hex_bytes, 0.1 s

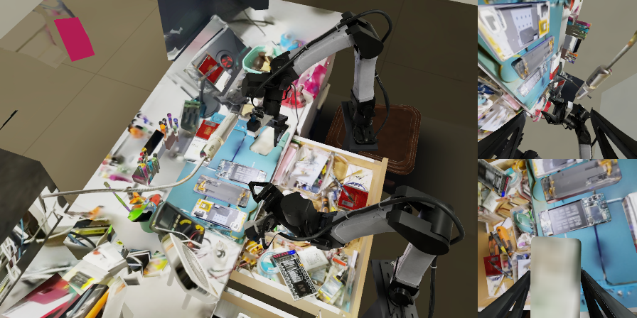R 85 1052 837, -14 88 -46, -82 16 54, 68. L 57 1001 604, -58 31 75, -46 -89 1, 91. Camera 1140, 0 81 59, 100 0 0

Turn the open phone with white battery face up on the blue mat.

8177A780986687D8F05E2800800800800800800007
